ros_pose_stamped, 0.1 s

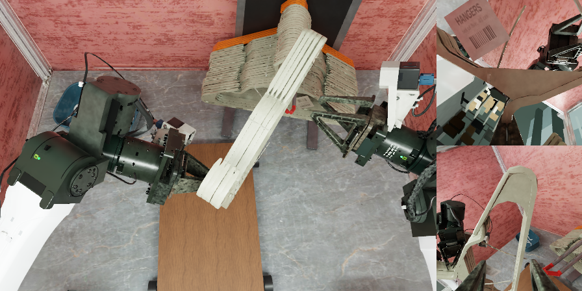R 297 -162 466, 51 86 1, 78 -45 -43, 50. L 192 9 429, -17 -93 -32, 41 -36 84, 4. Camera 10 7 913, 45 -1 -89, -1 -100 1
right_pose: {position: {x: 0.2971, y: -0.1622, z: 0.4661}, orientation: {x: -0.671, y: -0.206, z: -0.526, w: 0.480}}
right_gripper: {position: 0.0501}
left_pose: {position: {x: 0.1920, y: 0.0090, z: 0.4285}, orientation: {x: 0.802, y: 0.123, z: -0.193, w: 0.552}}
left_gripper: {position: 0.0042}

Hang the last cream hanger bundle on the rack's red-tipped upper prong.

right_pose: {position: {x: 0.2971, y: -0.1621, z: 0.4659}, orientation: {x: -0.671, y: -0.207, z: -0.526, w: 0.480}}
right_gripper: {position: 0.0493}
left_pose: {position: {x: 0.1843, y: 0.0012, z: 0.4702}, orientation: {x: 0.774, y: 0.127, z: -0.197, w: 0.589}}
left_gripper: {position: 0.0000}
